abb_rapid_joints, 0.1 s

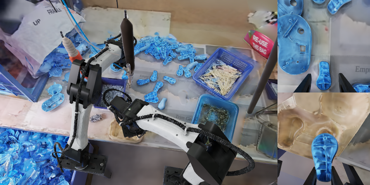R joints 61 92 64 -58 3 36, 149 21 96, 8 4 -100, 42 -91 -1, 23. L joints -12 130 105 -46 -5 -14, 506 135 61, 34 2 -94, 5 -100 -1, 46. Camera -78 -44 851, 48 9 -87, 16 -99 -2
T_ROB_R: MoveAbsJ [61.2,91.8,64.4,-58.3,2.7,35.9], vmax, fine, tool0;
T_ROB_R: g_MoveTo 23.5;
T_ROB_L: MoveAbsJ [-12.2,129.5,105.0,-46.5,-5.3,-14.3], vmax, fine, tool0;
T_ROB_L: g_MoveTo 46.3;

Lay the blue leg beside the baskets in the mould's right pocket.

T_ROB_R: MoveAbsJ [60.6,95.2,62.1,-55.0,1.2,34.3], vmax, fine, tool0;
T_ROB_R: g_MoveTo 12.4;
T_ROB_L: MoveAbsJ [-12.4,130.1,99.8,-41.5,-5.3,-15.1], vmax, fine, tool0;
T_ROB_L: g_MoveTo 47.6;
